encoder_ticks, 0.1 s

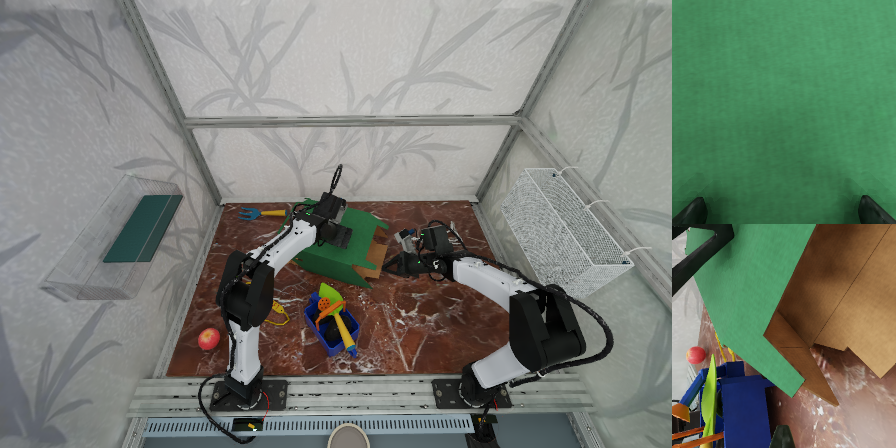R joints 15 89 53 -17 -44 23, 322 -92 129, 23 79 -57, 24 -61 -75, 0. L joints -29 112 92 -35 -2 -2, 450 64 139, 51 -25 -82, -43 -90 0, 83. Camera -133 63 882, 65 0 -76, -1 -100 -1
2221,3058,2652,1851,1548,2310,0,1719,3320,3098,1646,2030,2022,83

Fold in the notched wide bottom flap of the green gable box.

2215,3087,2712,1807,1480,2457,0,1719,3326,3102,1649,2029,2022,85
